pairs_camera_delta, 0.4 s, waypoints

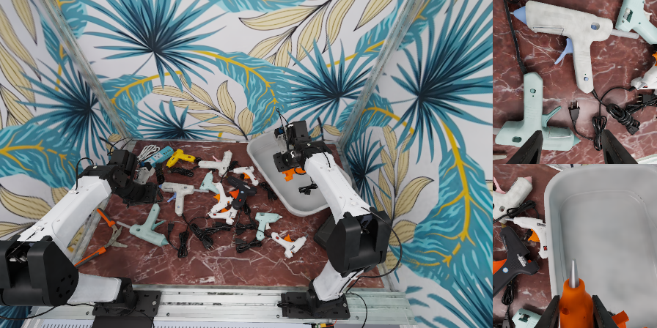R 135 -9 798, -16 9 98, 93 -32 18, 30. L -337 130 765, 22 40 89, 98 -12 -19, 53. Camera 832, 1 -62 -78

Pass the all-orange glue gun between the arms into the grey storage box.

R: position x=+61 y=+29 z=+115 rotation rx=-18.6 ry=+17.5 rz=-3.3 grip=-30 | L: position x=-42 y=+16 z=+11 rotation rx=+0.3 ry=-10.5 rz=+9.0 grip=+1
